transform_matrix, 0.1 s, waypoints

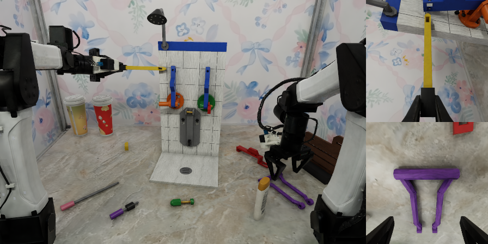R 261 -316 62, -1 0 -100, 41 -91 0, 88. L 480 218 343, 56 -81 -17, -23 4 -97, 18. Camera -317 18 484, 92 -2 -40, -2 -100 1
right matrix: 0.914 0.407 -0.010 0.261 0.407 -0.914 -0.004 -0.316 -0.011 -0.001 -1.000 0.062; gripper: 0.088
left matrix: -0.791 -0.235 0.564 0.480 -0.587 0.036 -0.809 0.218 0.169 -0.971 -0.167 0.343; gripper: 0.018

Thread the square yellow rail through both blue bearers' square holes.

right matrix: 0.916 0.402 0.000 0.261 0.402 -0.916 0.001 -0.315 0.000 -0.001 -1.000 0.062; gripper: 0.089
left matrix: -0.792 -0.240 0.561 0.477 -0.585 0.035 -0.810 0.210 0.175 -0.970 -0.168 0.341; gripper: 0.003
